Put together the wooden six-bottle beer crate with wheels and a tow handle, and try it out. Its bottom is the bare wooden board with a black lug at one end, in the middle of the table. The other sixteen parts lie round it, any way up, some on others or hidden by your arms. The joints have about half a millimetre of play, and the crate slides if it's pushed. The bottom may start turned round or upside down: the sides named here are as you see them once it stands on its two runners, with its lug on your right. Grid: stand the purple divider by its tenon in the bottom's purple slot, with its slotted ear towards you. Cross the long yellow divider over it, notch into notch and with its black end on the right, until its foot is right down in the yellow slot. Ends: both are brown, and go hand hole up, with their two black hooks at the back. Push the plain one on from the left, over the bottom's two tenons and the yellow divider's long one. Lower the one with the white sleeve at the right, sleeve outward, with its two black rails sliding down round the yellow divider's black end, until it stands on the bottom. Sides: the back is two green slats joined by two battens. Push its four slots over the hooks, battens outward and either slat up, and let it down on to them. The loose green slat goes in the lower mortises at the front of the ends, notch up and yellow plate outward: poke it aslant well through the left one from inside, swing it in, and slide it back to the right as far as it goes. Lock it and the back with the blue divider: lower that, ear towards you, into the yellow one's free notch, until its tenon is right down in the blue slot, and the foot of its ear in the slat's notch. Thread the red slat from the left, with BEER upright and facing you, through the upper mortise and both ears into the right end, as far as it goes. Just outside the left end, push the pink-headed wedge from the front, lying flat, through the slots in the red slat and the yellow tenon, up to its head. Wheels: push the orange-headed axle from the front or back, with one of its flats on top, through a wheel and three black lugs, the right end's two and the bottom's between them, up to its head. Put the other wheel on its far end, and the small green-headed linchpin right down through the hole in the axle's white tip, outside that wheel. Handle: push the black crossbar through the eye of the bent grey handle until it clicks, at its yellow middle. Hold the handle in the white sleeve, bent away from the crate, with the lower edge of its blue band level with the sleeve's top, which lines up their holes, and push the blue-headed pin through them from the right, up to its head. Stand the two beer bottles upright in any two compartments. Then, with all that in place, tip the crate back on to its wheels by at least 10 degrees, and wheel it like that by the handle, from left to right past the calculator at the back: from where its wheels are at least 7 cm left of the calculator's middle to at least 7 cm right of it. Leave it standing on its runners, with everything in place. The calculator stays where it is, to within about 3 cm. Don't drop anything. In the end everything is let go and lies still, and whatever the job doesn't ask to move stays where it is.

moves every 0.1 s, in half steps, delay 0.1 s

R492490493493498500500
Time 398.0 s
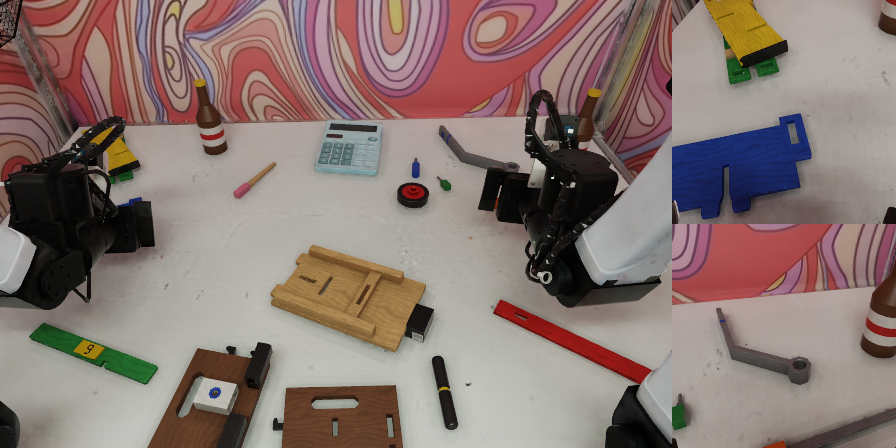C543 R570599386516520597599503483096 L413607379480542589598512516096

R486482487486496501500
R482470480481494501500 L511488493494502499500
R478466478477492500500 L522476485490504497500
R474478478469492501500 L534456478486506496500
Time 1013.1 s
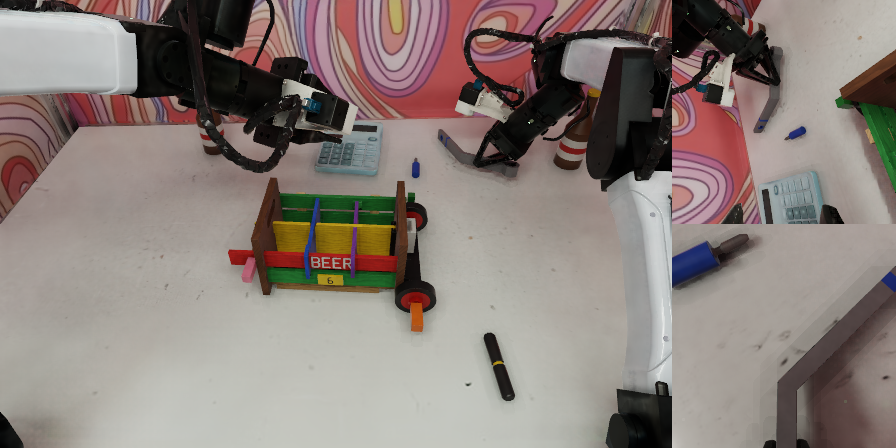C543 R562616418451584521554511583008 L501571376578552533471578445036

R449406449489510515493
R452414451489510515493
R448418442485512517493
R437412429482512519493
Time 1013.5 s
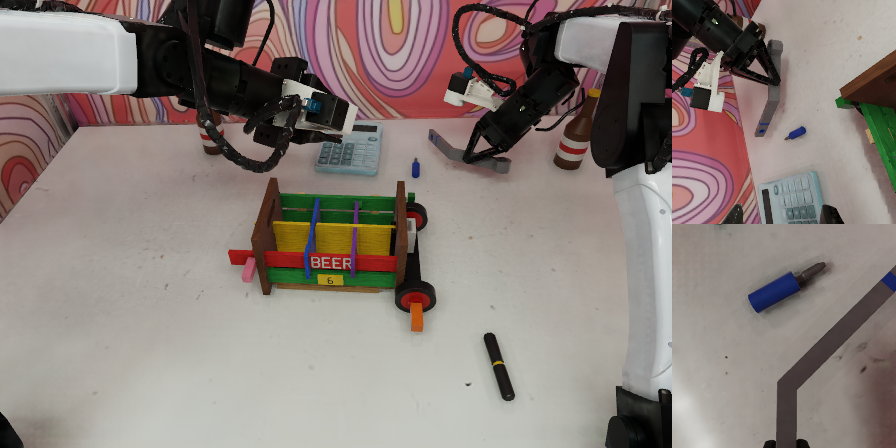C543 R555610410449585515558521579008 L501571376578552533471578445036

R443412446490508517493
R441406447492508518493
R439408441490510522493
R434408427484512523493
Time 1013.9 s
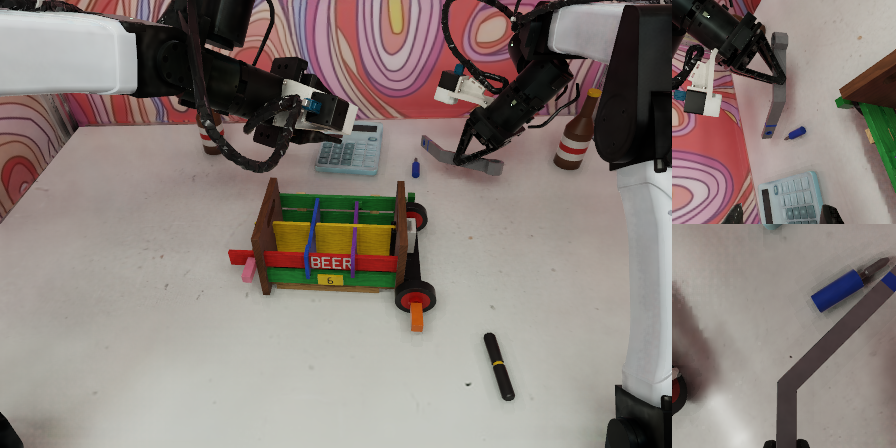C543 R548605402448585509561530573008 L501571376578552533471578445036

R443412443490510522493
R441410442490510522493
R438410439487510522493
R433412424482512522493
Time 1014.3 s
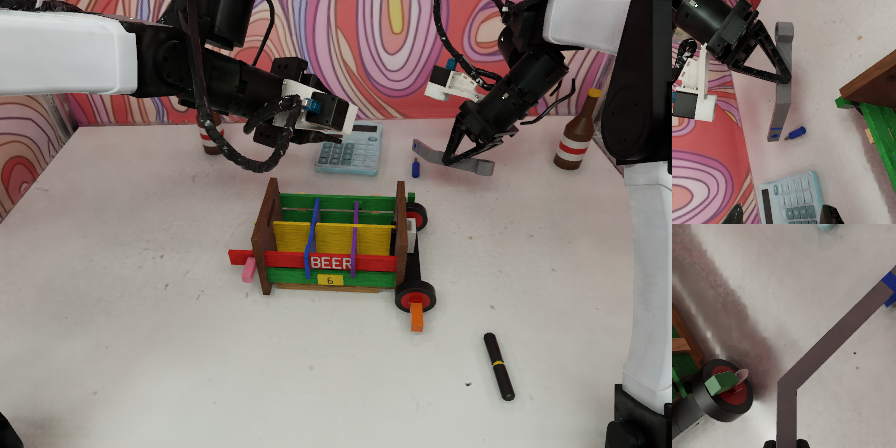C543 R542599394445583503563539567008 L501571376578552533471578445036

R441416438488510521493
R445418443490508522493
R453422450490510522493
R456428449488508521493
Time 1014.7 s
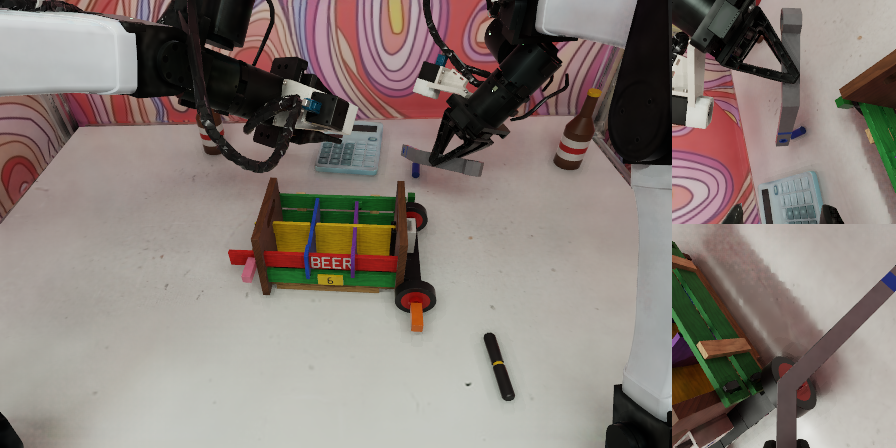C543 R535594386442582499565547560008 L501571376578552533471578445036

R457430450491508520493
R459432455493506519493
R468436463499504518493
R471438470500504516493
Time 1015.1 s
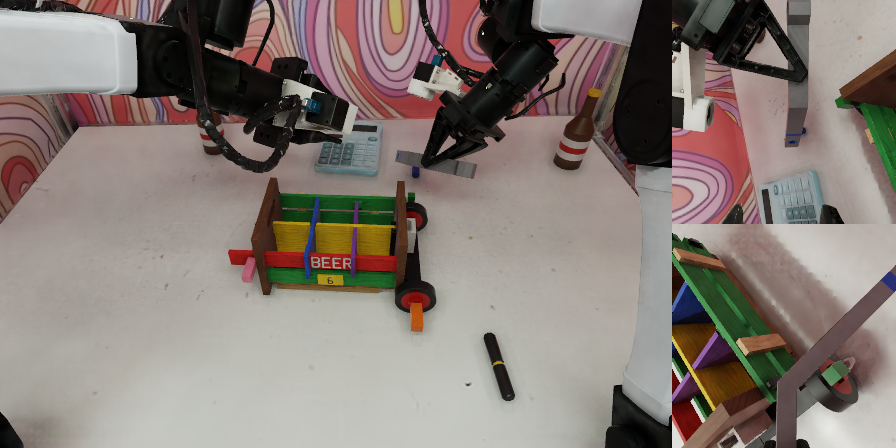C543 R531591382440580495566553554008 L501571376578552533471578445036

R473442471500502516493
R471442470500502516493
R471440467500502516493
R471438467502502517493
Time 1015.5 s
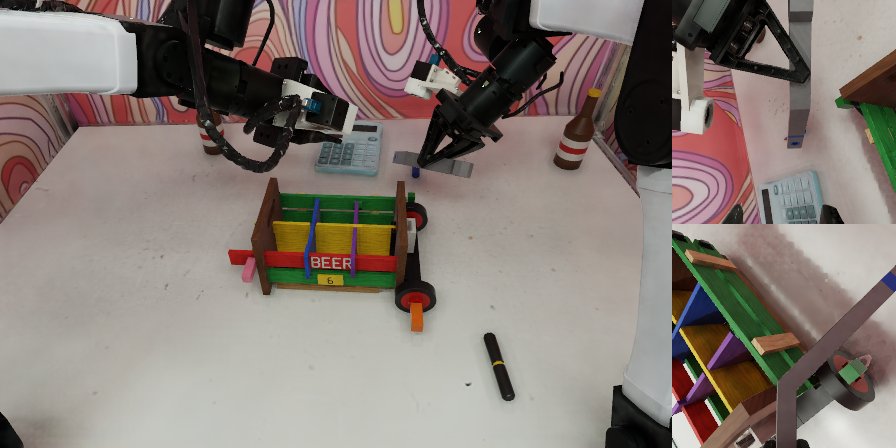C543 R529590380439579494566554552008 L501571376578552533471578445036

R472438468502502517493
R477442473502502517493
R479446476504500516493
R483450478504500516493
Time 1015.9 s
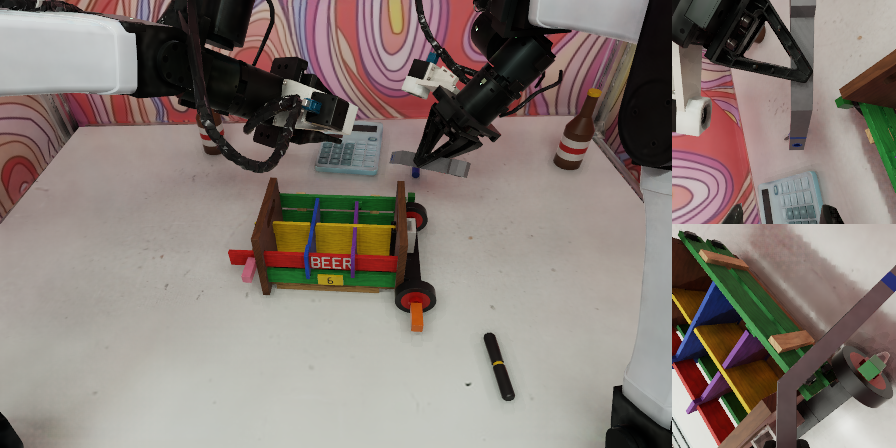C543 R528588378439579493566556550008 L501571376578552533471578445036

R482450480505500515493
R483448481505500515493
R482448483507498516493
R484452484506498513493
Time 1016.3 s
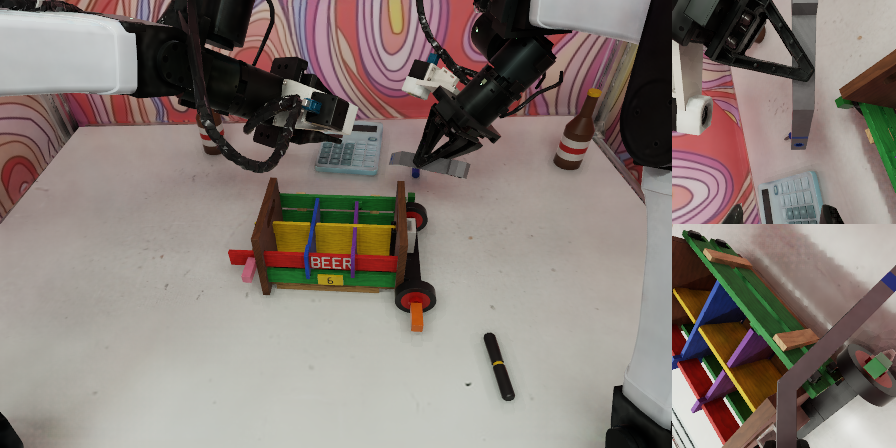C543 R527587377437578493565557549008 L501571376578552533471578445036

R488466488504498509493
R492486493
hold
R500504500
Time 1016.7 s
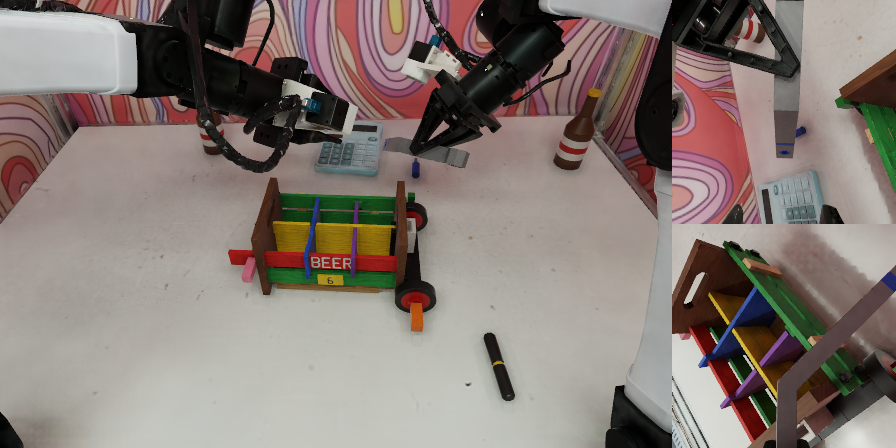C543 R525581376433574495562559551008 L501571376578552533471578445036

R502506501
R502506501
R502506501
R501504503
R501504503
R502504501
R502504501
R502504501
R501504503 L525512508500502500514
R501504503 L549524515500502500514
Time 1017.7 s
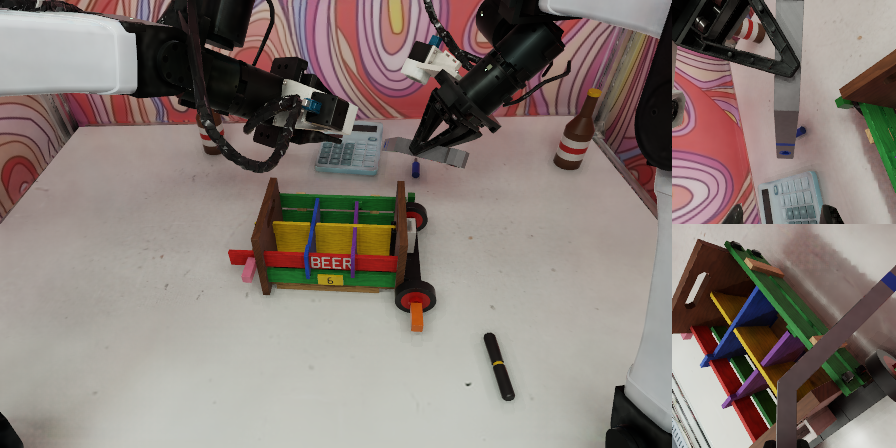C543 R525581375433574495562559551008 L501571376578552533471578445039

R502504501 L571540525500502500508
R502504501 L577546535
R502504501 L567542539
R502504501 L546522536
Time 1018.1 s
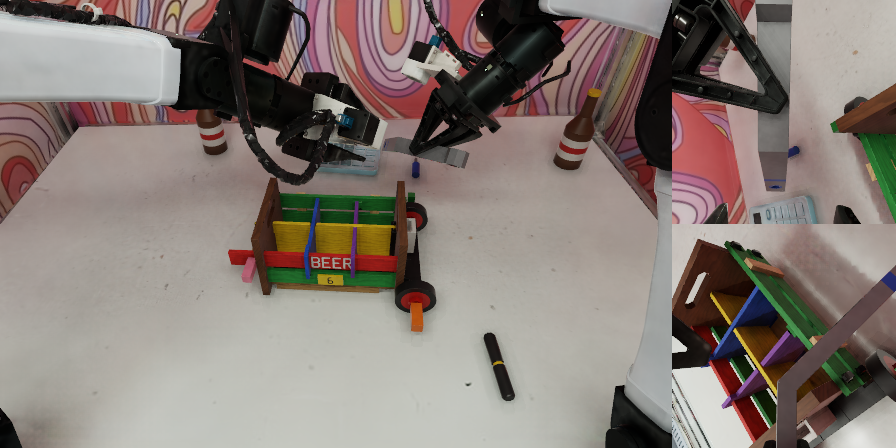C543 R525581375433574495562559551008 L510577377578554530468577444049

R502504501 L540510535505496496500
R501504503 L536508533505498496500
L537514531
L534520525
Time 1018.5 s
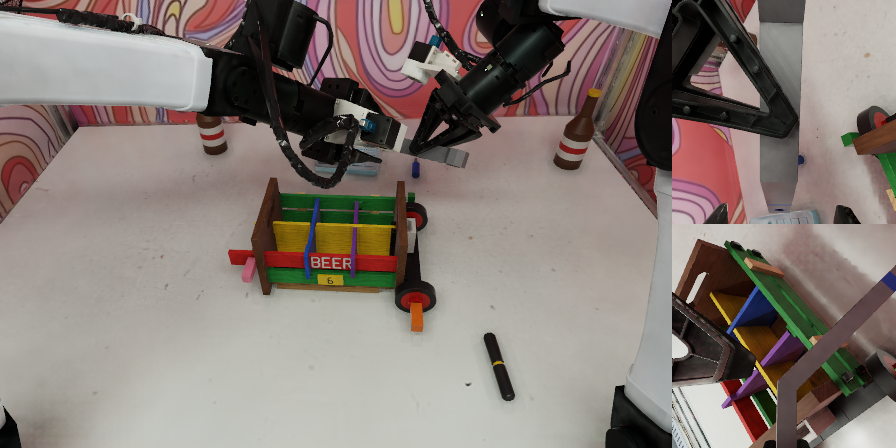C543 R525581376433574495562560551008 L516579380579554531469577445049

L529520522
L526516522
L526512522
L526512522
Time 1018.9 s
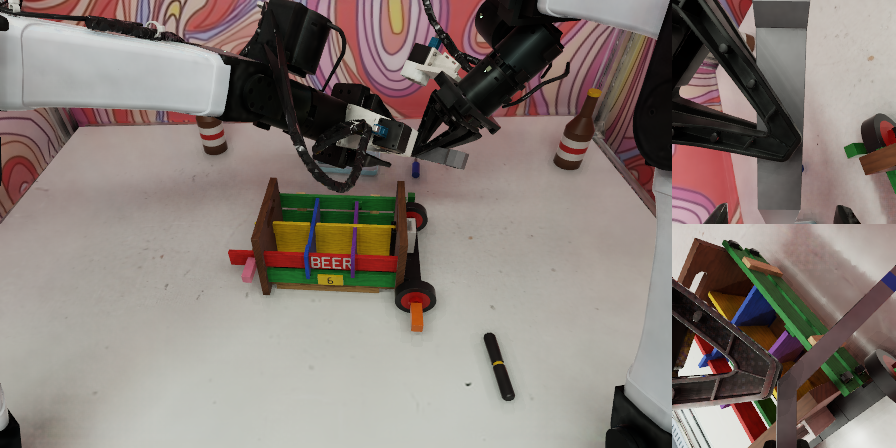C543 R525582376433574494562560551008 L519582381578554531469577445049

L525514521
L523514520
L518512517
L514510515
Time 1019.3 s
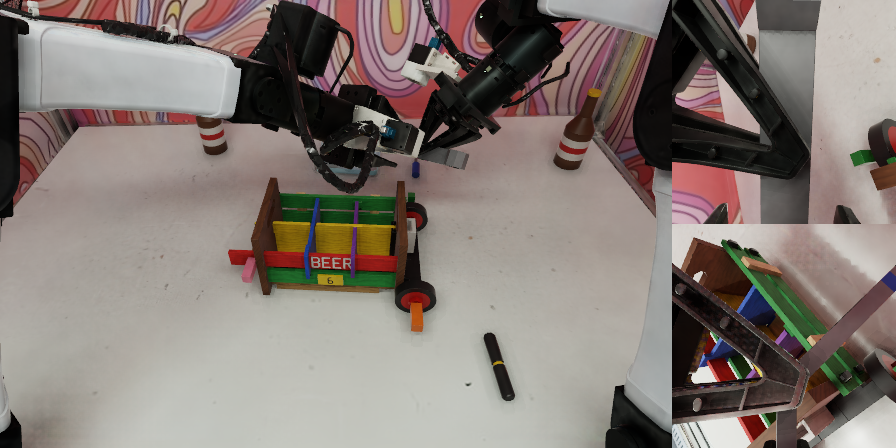C543 R525582376434575494562559551008 L521583382578554531469577445049

L513508514
L513506514
L511508513
L511508513
L509508512
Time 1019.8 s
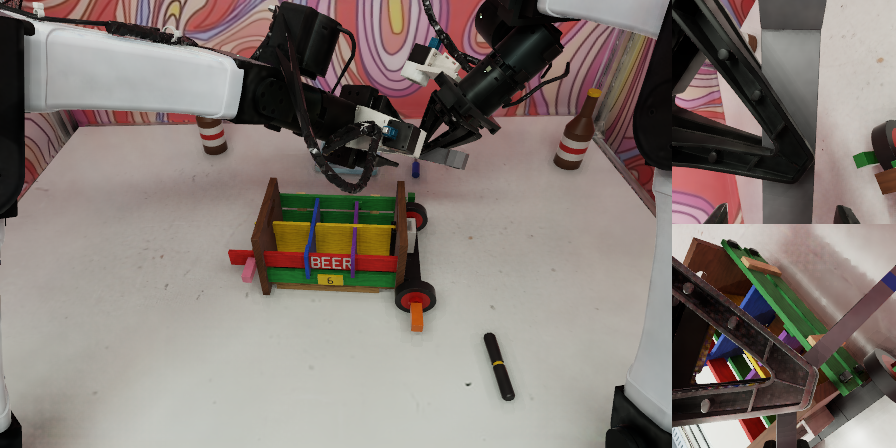C543 R525582376434575494562559551008 L521583383579553531469578445049

L507504508
L504500505
L502496501
hold
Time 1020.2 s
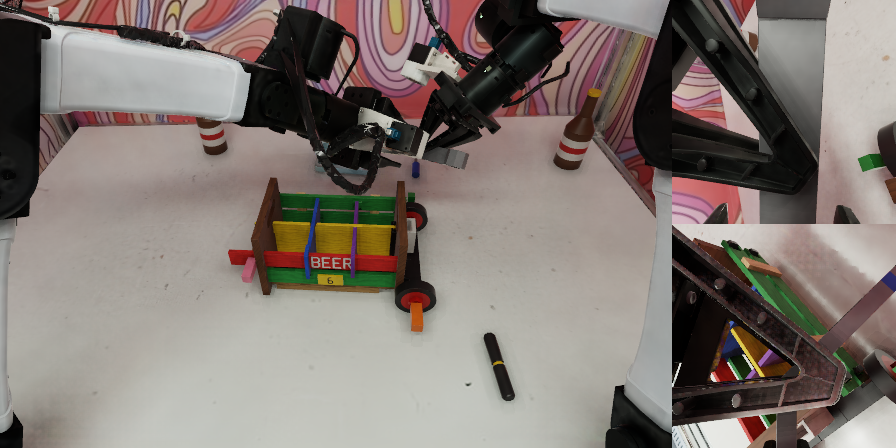C543 R525582376434575494562559551008 L522584384579553532470578445049

hold
hold
L498500499500500500460
L498500499500500500460
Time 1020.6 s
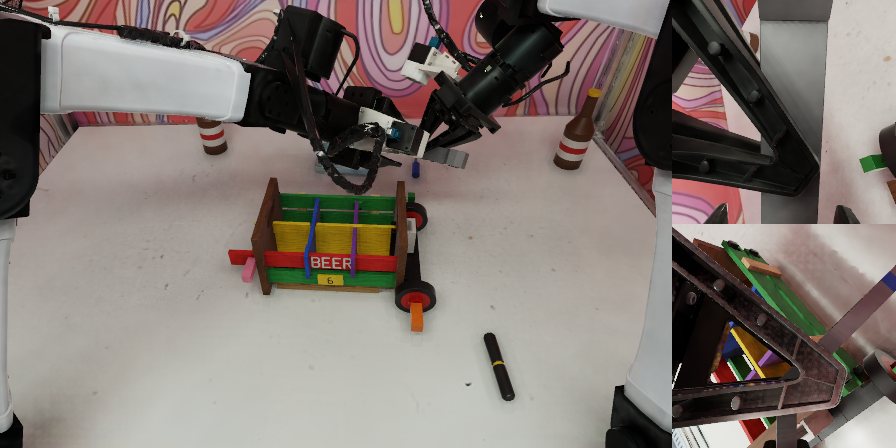C543 R525582376434575494562559551008 L523584384579553532470578445040

L498500499500498500468
L500496500501500498481
L500496500501500498481
L500496500501500498481
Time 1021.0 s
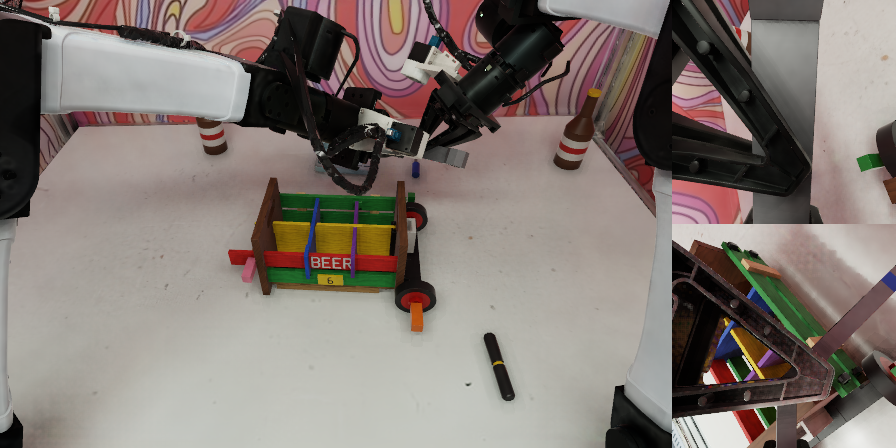C543 R526582376434575495562559551008 L522584384578553532470578445020

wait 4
R499500497500500500527
R499500497499500502527
R499500497499500502519
L498504496
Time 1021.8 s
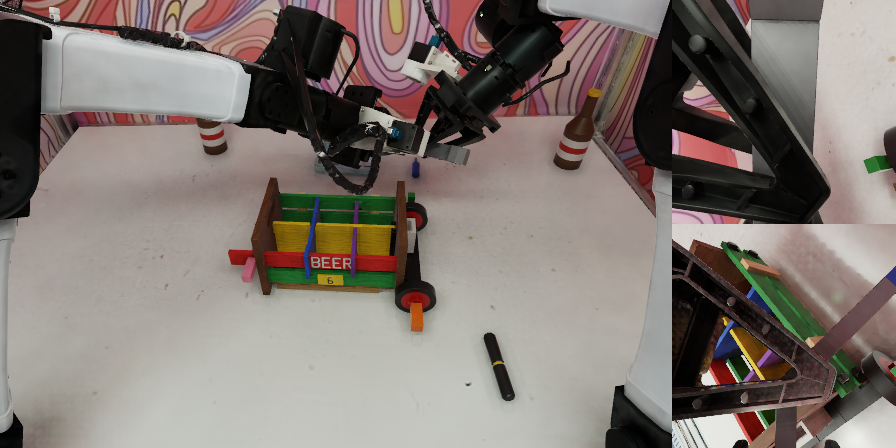C543 R526582376434575495562559552033 L523584385579552533471579446020

L496506495
L496504495
L498504496
L498502496
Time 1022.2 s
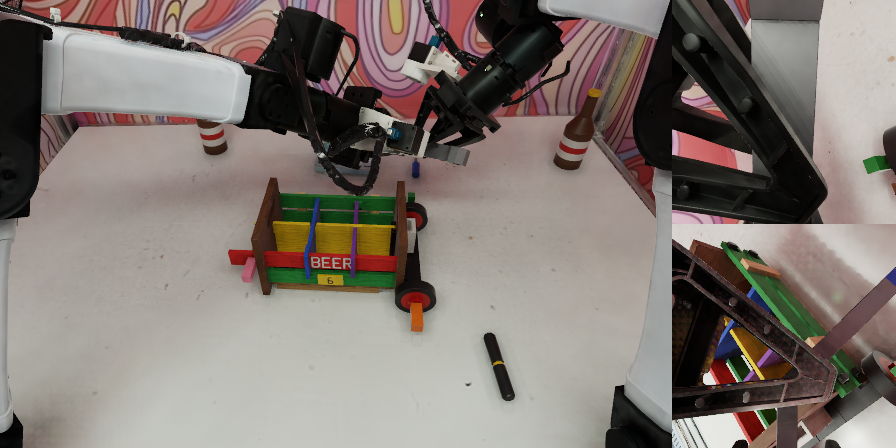C543 R526582376434575495562559552033 L523584384579552533471579446020

L498502496
hold
R516482505
R533466507501502498500
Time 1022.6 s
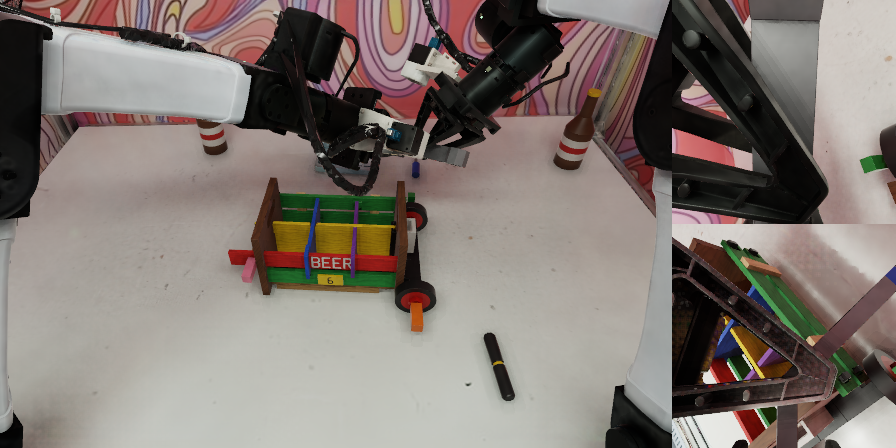C543 R525582376433574494562559551033 L523584384579552532470578445020

R543454513505506496500
R553454520508512493500 L500496500
R538486522512520488500 L480486502502498501490
R522510526517528480500 L459474506503496499490
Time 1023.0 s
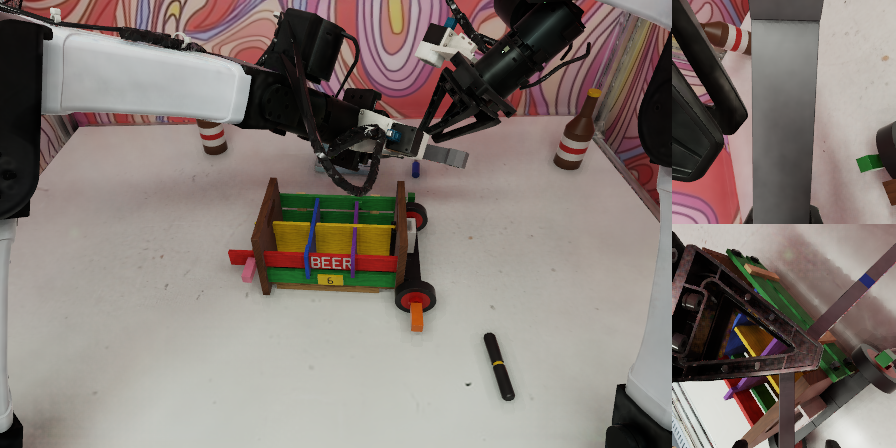C543 R530577378433575498564558551033 L522585384579553532470578445020

R514520531523534476506 L439458506505492499490
R510514543528538475506 L424442511508490498490
R510506550529534478500 L429436514510490494490
R512506555528536479500 L429436514510492494490
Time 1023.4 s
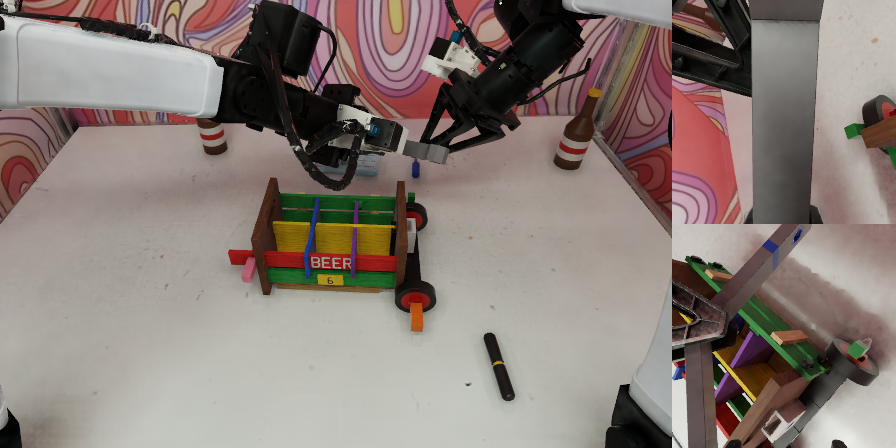C543 R531582378440580509574550545039 L514581383577554535472577443020

R513510556528538479500 L428442512510492494490
R513508554528538479500 L432452509506494497490
R512502558533540480500 L430454505506494497490
R512500563535542479500 L429452503506494497490
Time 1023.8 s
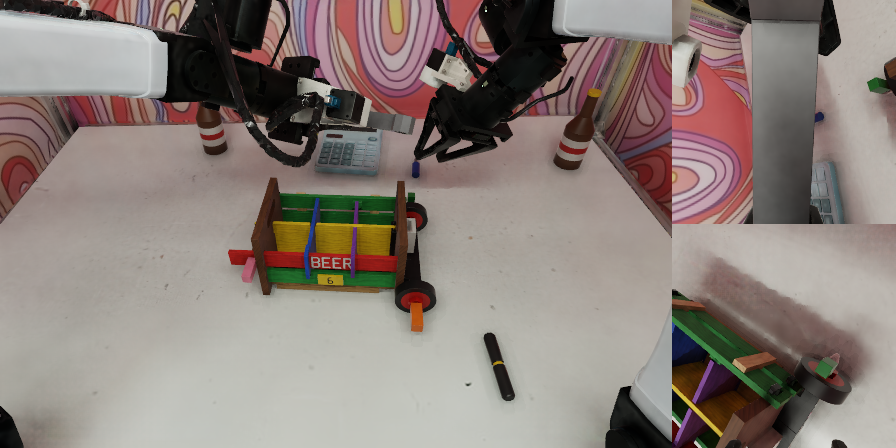C543 R531588381450584521583541537039 L502572386576550542477580445020

R515494557533538482500 L443464499505496499490
R515494562536542482500 L453468501505496499490
R516494567539546481500 L462474501
R515498569541550478500 L474488501
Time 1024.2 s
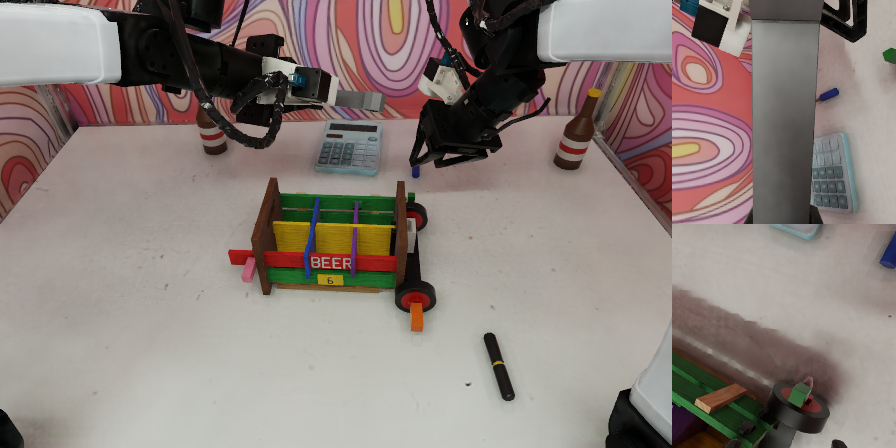C543 R531594385462586534591529529039 L493566386575548547481582447020

R515496574544552477500 L483494502
R518494576545554478500 L494496499
R521492575544554480500 L498494499
R524488567538546483500 L498494499
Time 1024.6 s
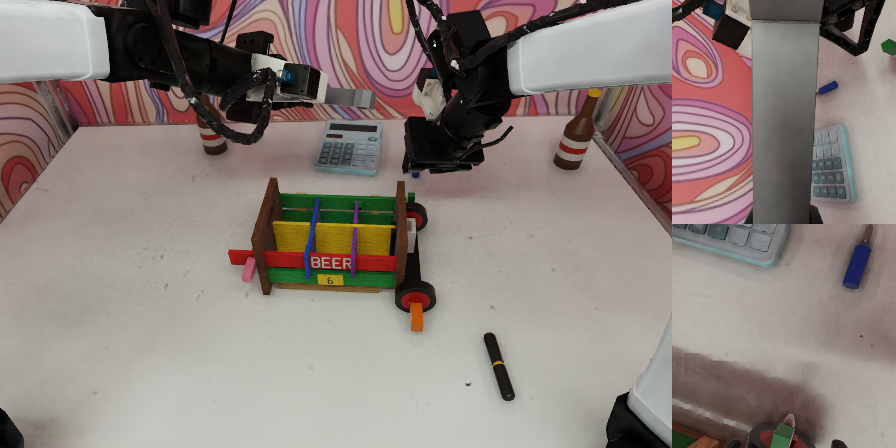C543 R530599390478584550597516516039 L491565386574548547481582446020

R524490562534542485500 L498494499
R524496554529540487500 L497494501
R521500547526536487500 L497494501
R518498541525534489500 L497494501
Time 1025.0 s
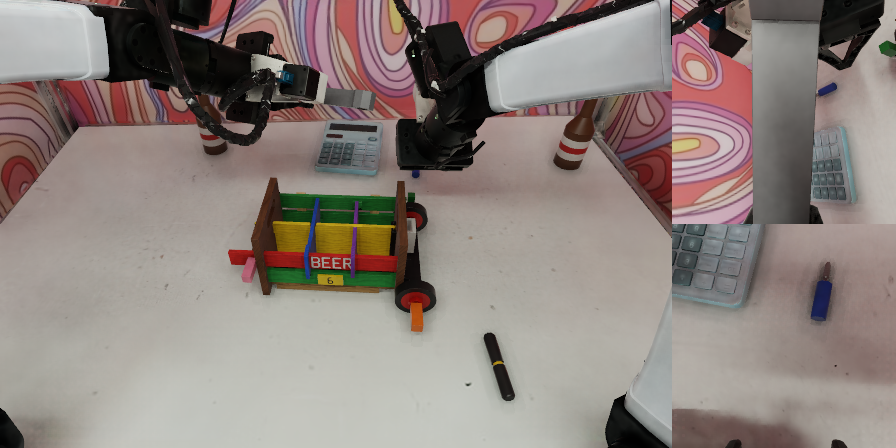C543 R530600395492579560600507503039 L491565386575548546480582447020

R518494536523528492500 L499496502
R518492536523528492500
R518492536523528492500
R515494534521528491500
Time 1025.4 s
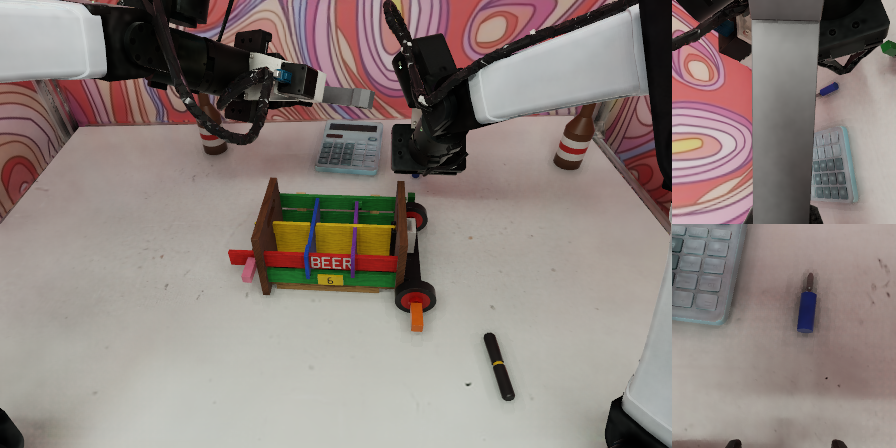C543 R531602397500576565600503496039 L491565386575548546480582447020

R513492529520524493500
R514486527516520496500
R515480525517516498500
R515480522515514497500
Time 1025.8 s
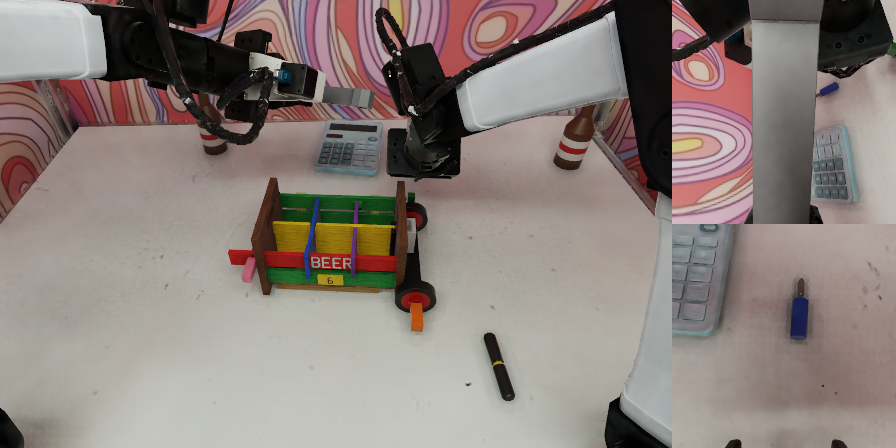C543 R531604399505575566600501491039 L491565386575548546480582447020

R513482521515514497500
R513484521513514498500
R511486518511512497500
R507490511508508498500
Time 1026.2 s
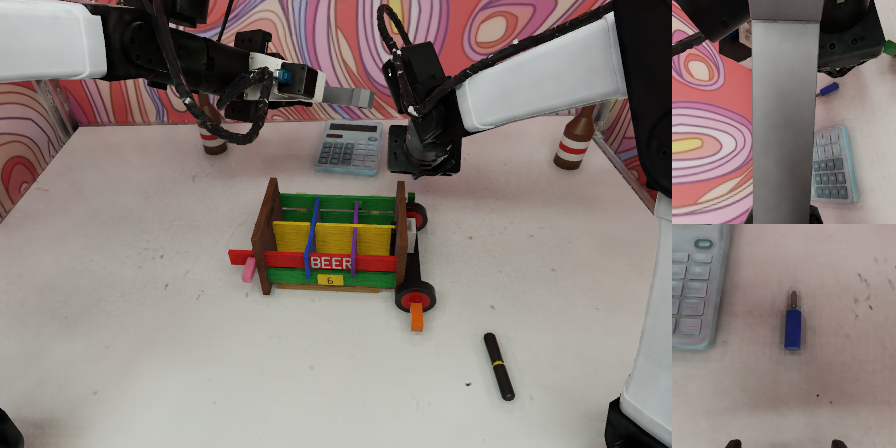C543 R532603400508572569599501488039 L491565386575548546480582447020

R504490509505504499500
R499490506
R498494503
R496496502
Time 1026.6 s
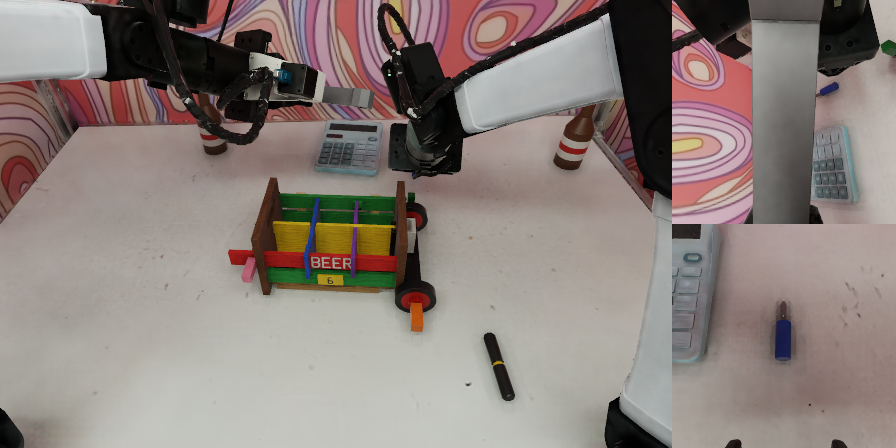C543 R533602401511570570599500485039 L491565386575548546480582447020

R496496502
R496496502
R497496501
hold
hold
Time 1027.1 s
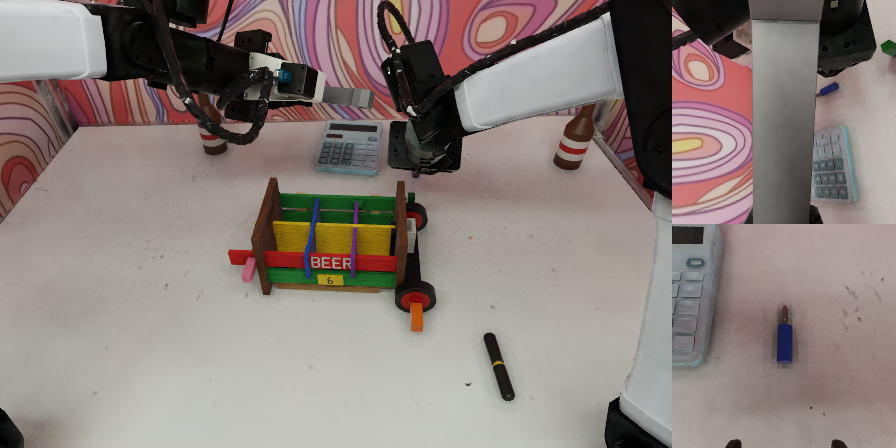C543 R533601402511570571599500485039 L491565386575548546480582447020

hold
R504516516
R508532535500502500500
R511552553
R514560564
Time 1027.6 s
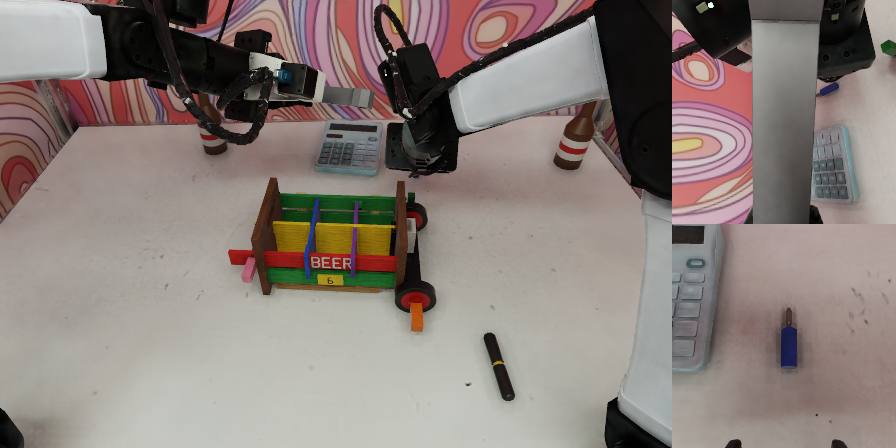C543 R532604404511570570599500485039 L491565386575548546480582447020

R517552563
R513540561
R507528552505496503500
R506522545504496505500
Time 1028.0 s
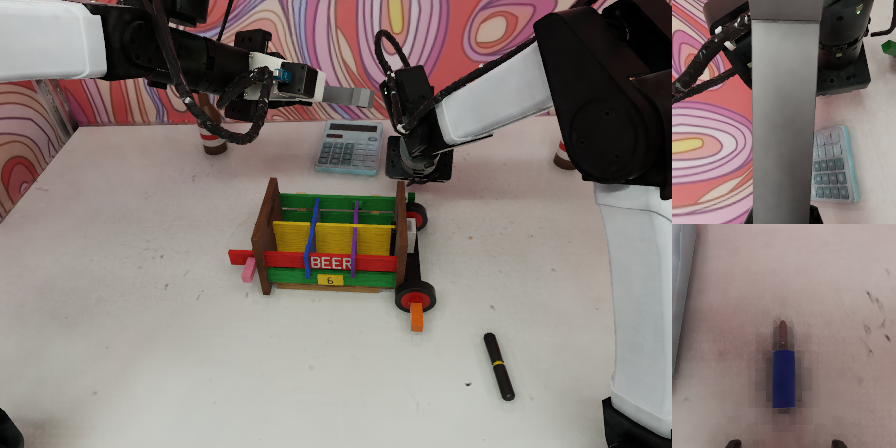C543 R534614413513571569598499483039 L491565386575548546480583447020

R506518534
R509516528
R508516526
R508514523
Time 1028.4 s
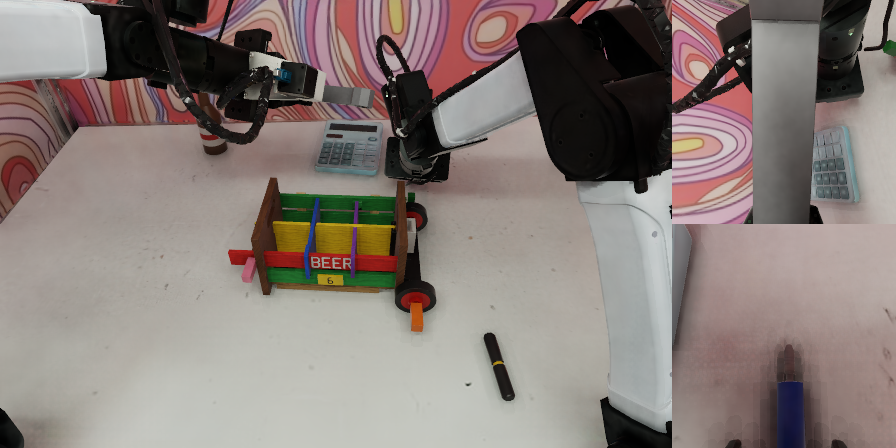C543 R534618417512571570599501483039 L491565386575548546480583447020

R509514521
R509512517
R511512518
R511514518
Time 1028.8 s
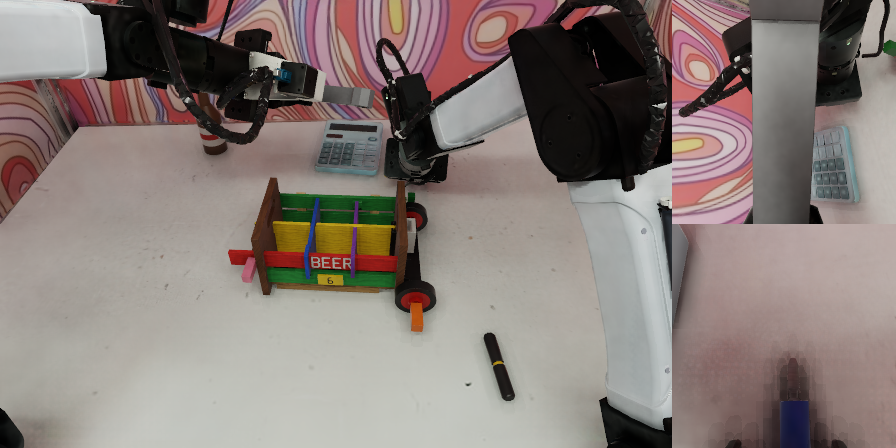C543 R534620420511570570599501483039 L491565386575548546480583447020

R511512518
R509508512
R508506509
R508502507
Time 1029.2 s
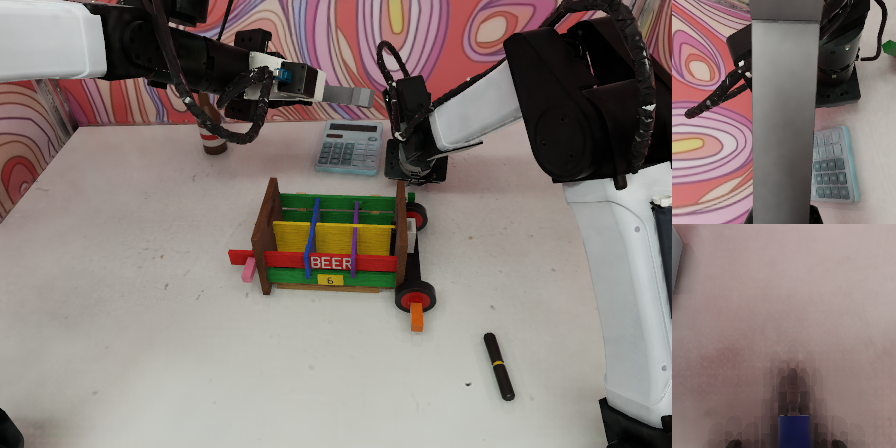C543 R534621421511570570599501483039 L491565386575548546480583447020

R508504507
R508504507
R508504507
R509504505
R505502503
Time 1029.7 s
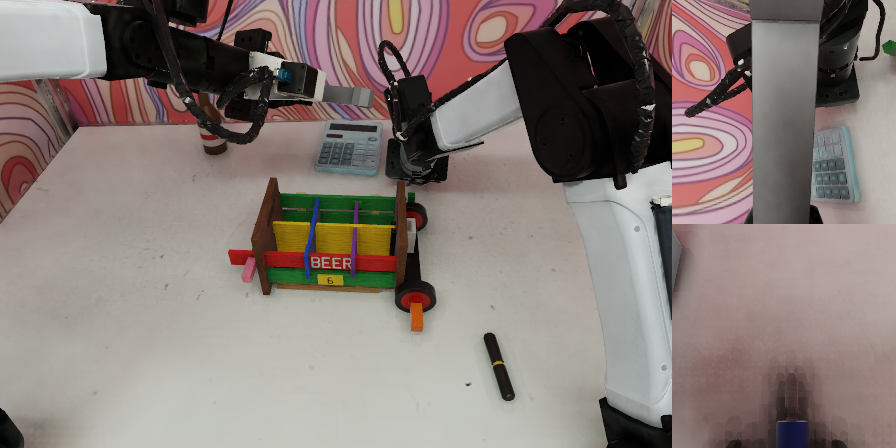C543 R535621422511570570599501484039 L491565386575547546480583447020

hold
hold
hold
hold
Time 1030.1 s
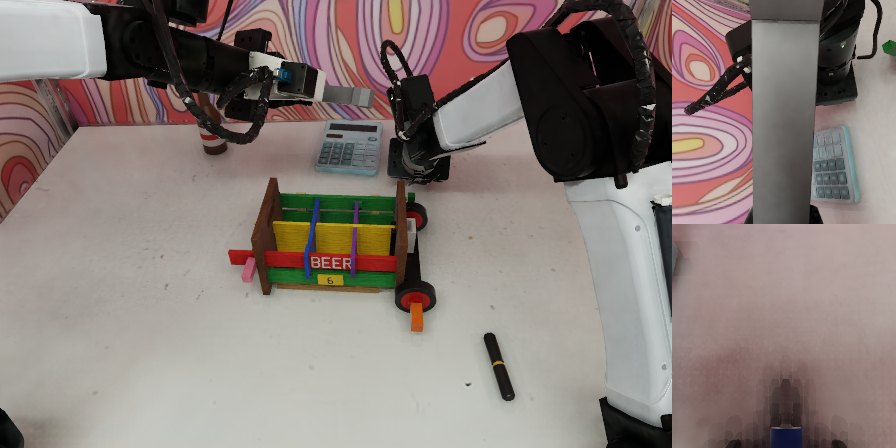C543 R535621422510570571599501484039 L491565386575547546480583447020

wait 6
R499502497500500500461
R499502497500500500461
R499504497498500499484
R500504496498500499488
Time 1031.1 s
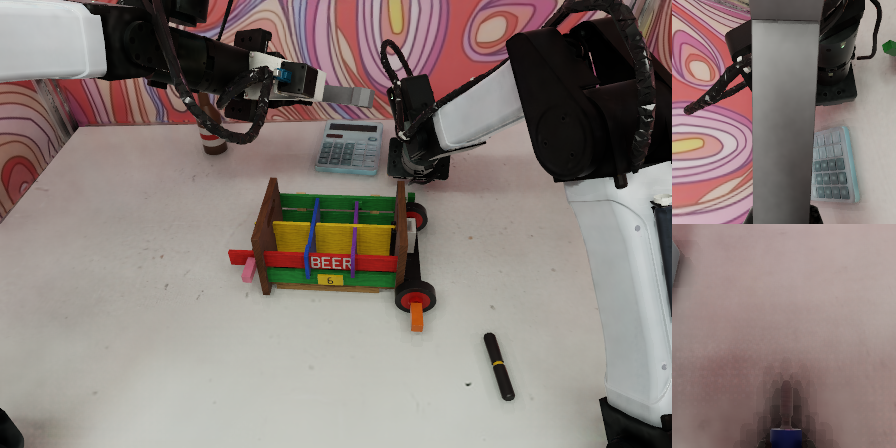C543 R535621422510570571599502484013 L491565386575547546480583447020

R499504497498500499488
R500504496498500499488
R502504497
R502504497
R502504497
R499504497
R502504497
R502504497
R502504497
R501504498
R502504497
R501504498
R501504498
hold
R501502498
R501476498
R500450500
R505430480500492500490
R510410462504482500490
R509396457508478502490
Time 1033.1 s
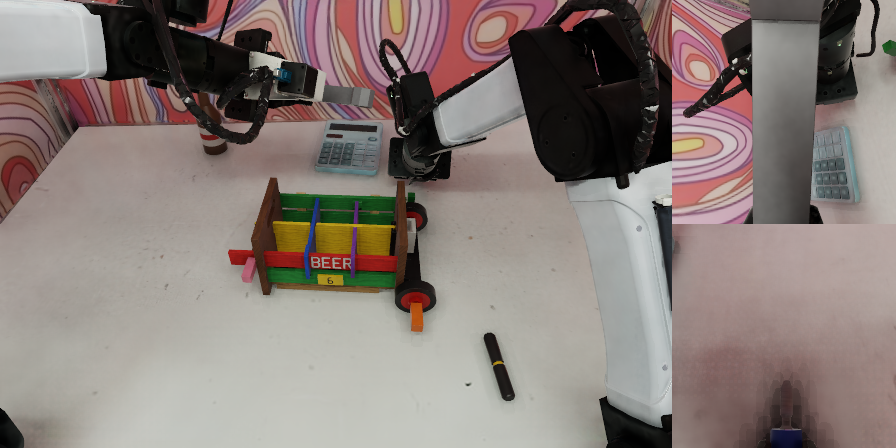C543 R536621420510573568599499486013 L491565386575547546480583447020

R509384457515472506490
R507384456518468508490
R507400448517464507490
R504400449517462507490 L508490493494500499490
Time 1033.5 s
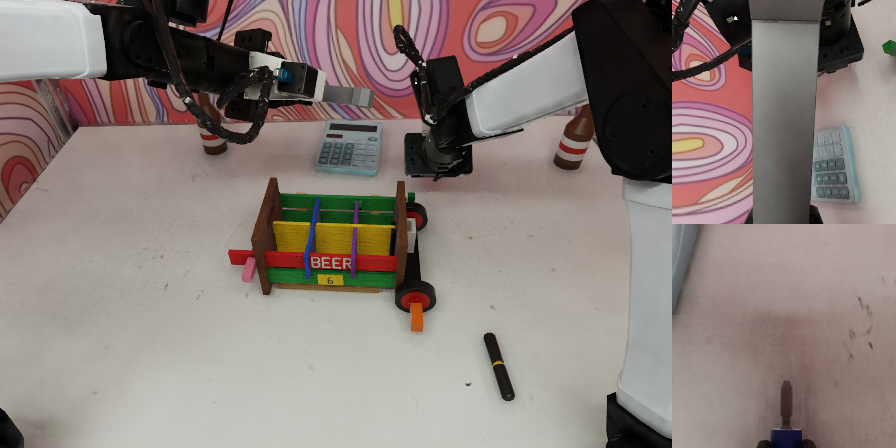C543 R539611409502574567600499498013 L491565386575547546480583447020

R500398452519460507490 L517478487488500497490
R499400451521460508490 L522472483483502497490
R499402446519460507490 L528476472474502497490
R500406440517458507490 L537484461465502496490
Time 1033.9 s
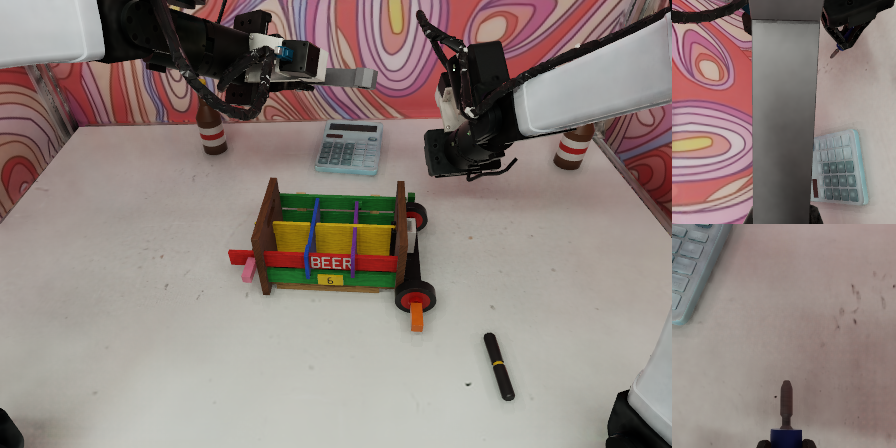C543 R542602399490573568599500514013 L492559387575546547483582445020

R500412440515460506490 L541494454460504497490
R502416434515458506490 L540498451455504497490
R500420428513456505490 L538500450454504496490
R498424427511458504490 L536504449454504496490
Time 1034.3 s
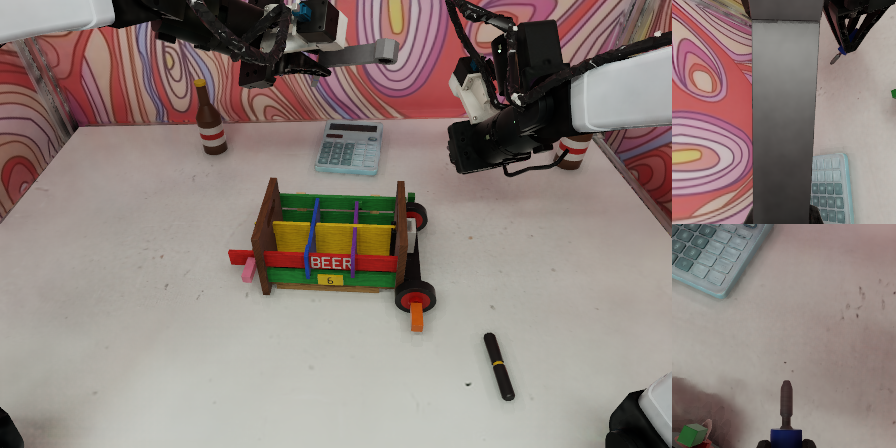C543 R545593389477570567595502530013 L498554384577550540486575435020

R497424426511456504490 L538510446454504496490
R497426422511456504490 L541512445452504495490
R500432421510456506490 L540512447455504494490
R498432416509456505490 L540516447455504494490
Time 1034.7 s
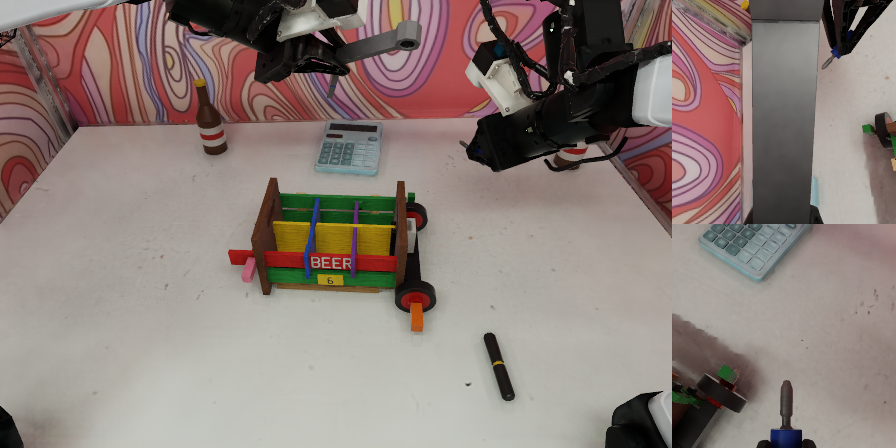C543 R547584379465569564589502546013 L503552380578554531489562423020

R496432415509454505490 L540518447453504493490
R494430415509454505490 L539518449456504493490
R494420418513454505490 L542524448456506493490
R494412415515452506490 L545528447454506492490
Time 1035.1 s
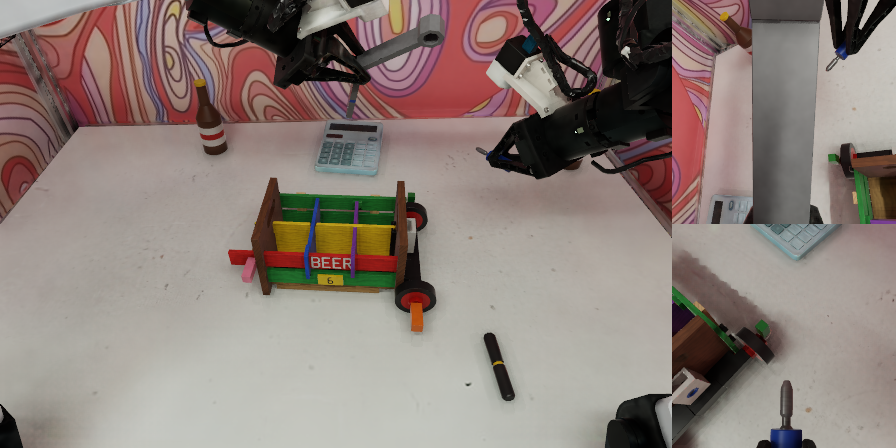C543 R550579367455570556580504560013 L509553376580555522491547412020

R492418422515456506490 L543526451458506492490
R491420416514456508490 L547534447454506492490
R490422411514454508490 L551538444452504491490
R488434428512462507490 L539532453461506491490
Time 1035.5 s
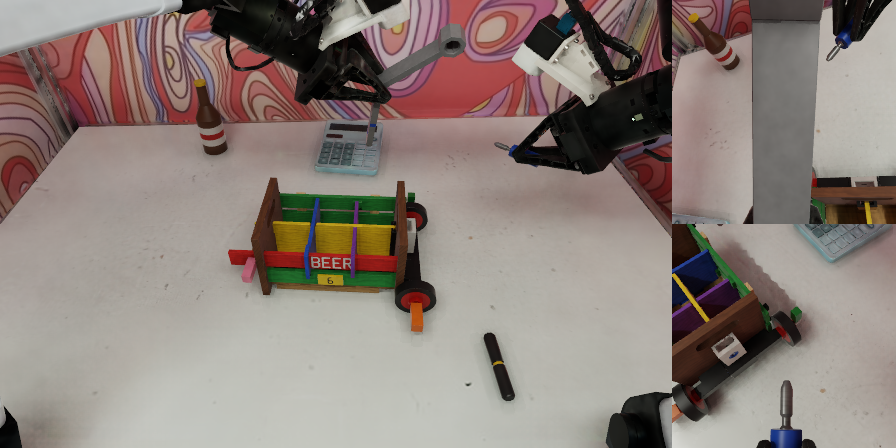C543 R553571357445569548568503573013 L515557371582556512493530405020

R484440435514466508490 L537538457466506492490
R483446442511470509490 L532542461467506493490
R487454455511478509490 L531544463469506494490
R485460470511484509490 L531542463471506495490
